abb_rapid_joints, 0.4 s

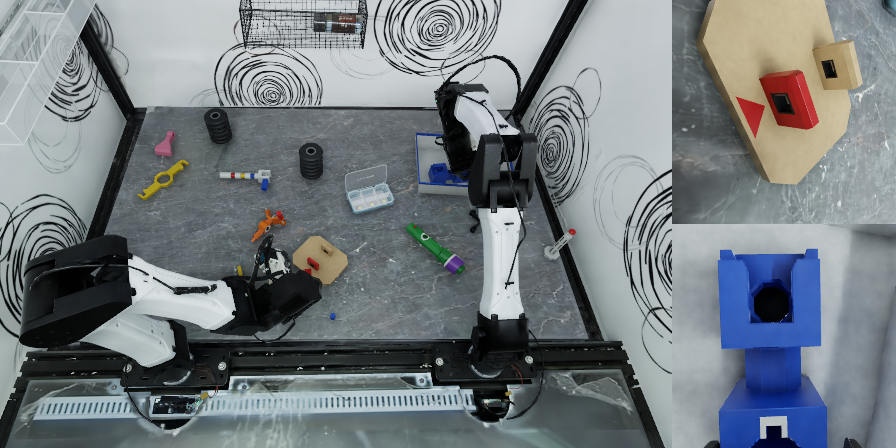R joints 1 145 128 -74 22 88, 488 -353 46, 1 -38 -92, -100 -7 2, 57. L joints -73 79 21 8 -25 -93, 155 42 47, 57 -44 -70, 28 -70 66, 34. Camera -196 20 860, 53 -4 -85, -3 -100 3
T_ROB_R: MoveAbsJ [1.4,144.7,128.2,-74.0,22.4,87.8], vmax, fine, tool0;
T_ROB_R: g_MoveTo 56.9;
T_ROB_L: MoveAbsJ [-72.8,78.7,21.2,7.9,-24.7,-92.7], vmax, fine, tool0;
T_ROB_L: g_MoveTo 33.7;

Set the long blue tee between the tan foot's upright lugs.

T_ROB_R: MoveAbsJ [1.4,143.6,127.0,-72.5,22.5,87.2], vmax, fine, tool0;
T_ROB_L: g_MoveTo 33.6;
